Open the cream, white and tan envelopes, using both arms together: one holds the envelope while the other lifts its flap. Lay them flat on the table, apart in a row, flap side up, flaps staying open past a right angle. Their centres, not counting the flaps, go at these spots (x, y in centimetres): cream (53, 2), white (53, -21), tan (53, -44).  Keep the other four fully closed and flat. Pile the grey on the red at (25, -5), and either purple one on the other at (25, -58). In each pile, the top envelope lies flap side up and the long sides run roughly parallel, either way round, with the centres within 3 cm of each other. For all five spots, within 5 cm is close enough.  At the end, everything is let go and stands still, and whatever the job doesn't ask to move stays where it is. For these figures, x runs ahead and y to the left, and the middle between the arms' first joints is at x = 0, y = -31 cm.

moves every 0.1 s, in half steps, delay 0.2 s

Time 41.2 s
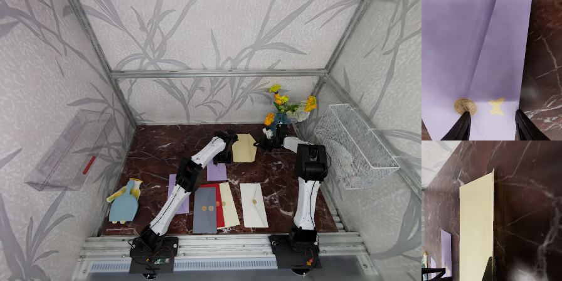C551 R565709421429562534565576498002 L512718387501600504600499498051

R498506493 L502544484489502502500
R499482504506498502518 L501514492495502502500
R496460516512498502519 L500486500500500500500
R503446510514498503525 L500486500500500500514
R512426509516498502513 L502488501501500498510
R519422484515500501510 L503480499501500496511
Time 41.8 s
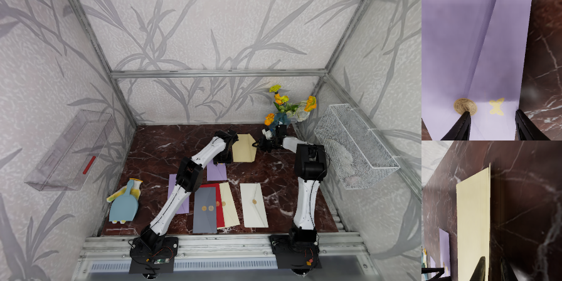C551 R564711420429563532566575496022 L512718388500600504600500498052

R521416461515500501500 L501468496504500495500
R521412439515500501500 L502444494507502492512
R522412436515500499500 L505416493512502490510
R512418440515498493506 L500408472513500488509
R498426444513496488506 L494410453513500488500
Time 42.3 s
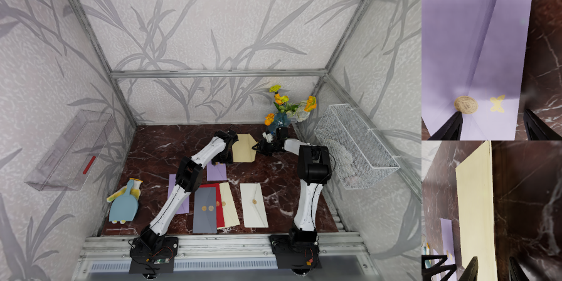C551 R564709411429565528566575493035 L512718387500600504600500498072

R474436451509494478509 L491430434509500488500
R454446457504490472506 L500448432509500488500
R434452464500488466510 L503466430509498488500
R434460471497490463507 L502476428506498489500
R440458484497494463511 L499474429506496489500
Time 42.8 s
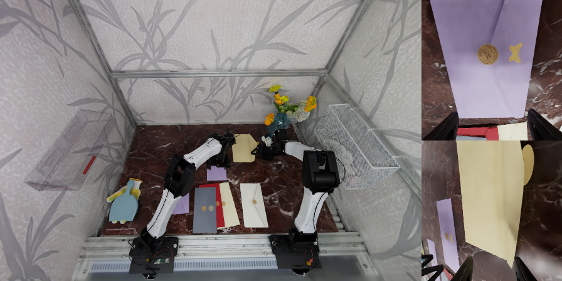C551 R558705398436574522574567492047 L506710374500600504600500497078

R444452496499496463507 L498470431504496489500
R445460498497496463510 L497470428504496489505
R444474496493498461507 L496472426504496491505
R445488488488498459510 L493476422504496491500
R444492483485498460507 L493478422502496490500
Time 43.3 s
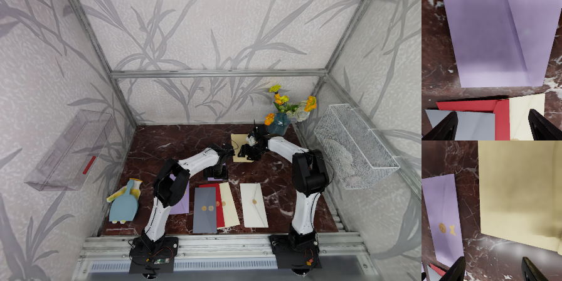C551 R540703393455588511589546497064 L503711358500600501600500498081

R446486484485498460510 L491478422501494492500
R447482482487500461507 L491480422501494492500
R475478486492502471500 L497480445501496492500
R483480483490502475506 L498482450501496492500
R488480487491504477506 L497486456501494492500
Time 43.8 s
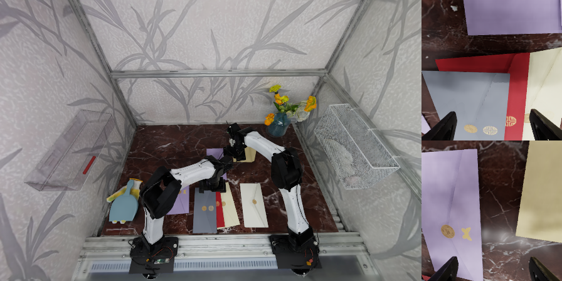C551 R522706390478598499598522501078 L499711341500600499600500498082

R480480497495504479500 L492488448500496494500
R488480493497502486500 L498484461503496493500
R490480488497502490500 L502486471503496493500
R495480492 L503488475503496493500
R492478503 L500492472502498494500
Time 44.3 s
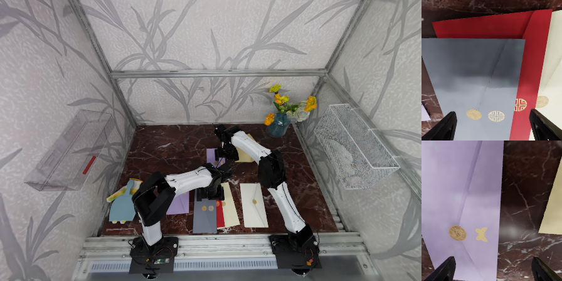C551 R515708388492599494600509501084 L497711333500600498600500499082

R490480505 L499492474502498494500
R485480505504502501500 L500490477503498493500
R485480507 L502488479503498493500
R485480507 L502488479503498493500
R489480507 L503488480503498493500
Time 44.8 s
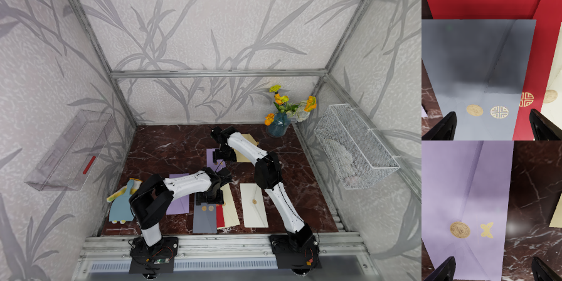C551 R512710386495599491600505501084 L496713329500600498600500499082

R493476506505504504500 L504488484503498493500
R498474512505504504500 L504486491503498493500
R500472511505504504500 L505484493503498493500
R501472513505502504500 L504484495502498494500
R502474511505502504500 L504484495502498494500
